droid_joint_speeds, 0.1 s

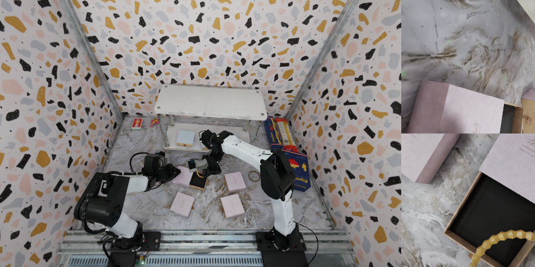R joints 40 120 98 -67 -24 -63, 267 11 94, -24 32 -92, 95 26 -16, 7. L joints -11 90 27 17 34 -40, 308 148 49, 46 -67 -59, 5 -64 76, 4. Camera -117 52 870, 64 -2 -77, -1 -100 2

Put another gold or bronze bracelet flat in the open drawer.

[0.05, 0.03, 0.00, 0.08, 0.00, 0.05, 1.00, 0.00, 0.00, 0.00, 0.00, 0.00, 0.00, 0.95]
